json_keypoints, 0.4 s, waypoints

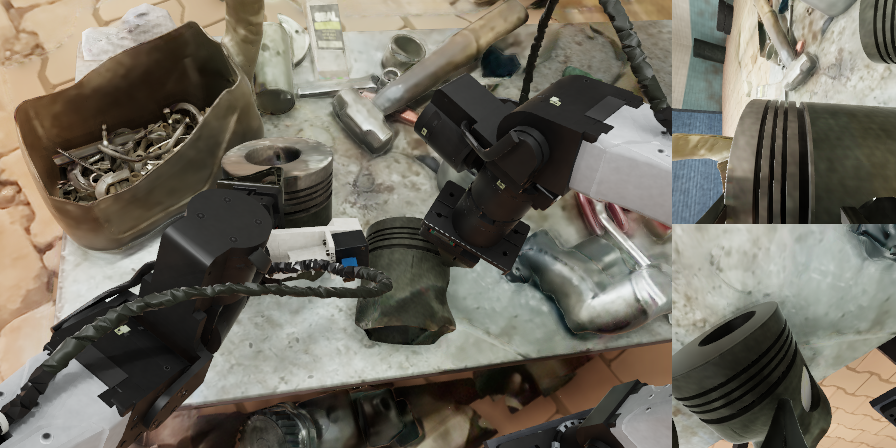R 243 -202 121, -1 -1 -100, -73 -68 1, 0. L 320 -6 187, 74 -52 -42, -51 -3 -86, 60. Camera 62 63 634, 43 -24 -87, -26 -96 14
{"right": {"points": [243.6, -201.6, 240.9, 250.0, -195.7, 120.8, 235.4, -209.3, 121.0]}, "left": {"points": [230.8, 57.2, 236.8, 299.8, -7.1, 152.5, 340.1, -4.5, 221.3]}}

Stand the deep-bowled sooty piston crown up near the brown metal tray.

{"right": {"points": [243.5, -201.5, 240.8, 250.0, -195.7, 120.7, 235.4, -209.3, 121.0]}, "left": {"points": [250.3, 45.0, 240.5, 332.1, -27.6, 187.2, 347.8, -26.0, 224.3]}}
